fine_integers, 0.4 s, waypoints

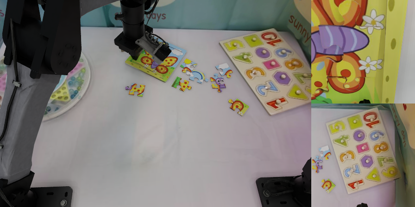R 272 -359 311, 48 -2 -88, -3 -100 0, 0. L 411 71 19, 0 1 -100, -82 57 0, 0. Camera -61 44 533, 50 -5 -86, -5 -100 3
27236,-35937,31114,30343,-431,7785,0,41100,7075,1906,-14466,27776,141,0

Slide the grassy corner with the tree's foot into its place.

27233,-35930,31102,30345,-423,7783,0,40999,6996,2027,-14506,27785,161,0
